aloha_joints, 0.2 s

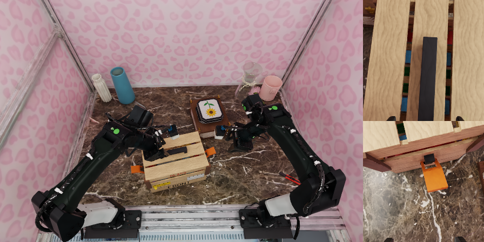R joints 15 83 79 -78 -26 -73, 235 -160 208, 0 47 -88, 100 1 0, 50. L joints -33 72 75 -65 22 37, 206 95 239, 15 -54 -83, -96 -27 -1, 50. Camera -136 20 940, 55 1 -83, -1 -100 -2
[-0.571, 1.265, 1.306, -1.143, 0.380, 0.641, 0.55, 0.270, 1.445, 1.385, -1.369, -0.453, -1.273, 0.55]

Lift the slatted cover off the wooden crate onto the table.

[-0.567, 1.277, 1.314, -1.138, 0.406, 0.662, 0.55, 0.270, 1.445, 1.385, -1.369, -0.454, -1.274, 0.55]
